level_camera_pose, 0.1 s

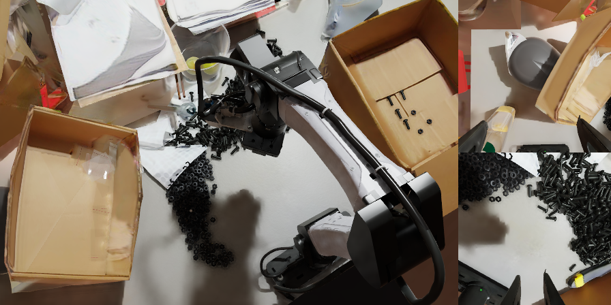R 57 794 312, -9 100 2, 26 0 97, 21. L -399 629 77, -22 90 37, 84 -2 54, 92. Camera 932, 0 94 34, 100 0 0
R514698328491600502526500597021 L400657269478590537584498554092

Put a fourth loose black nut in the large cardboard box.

R508702321492600503520499598020
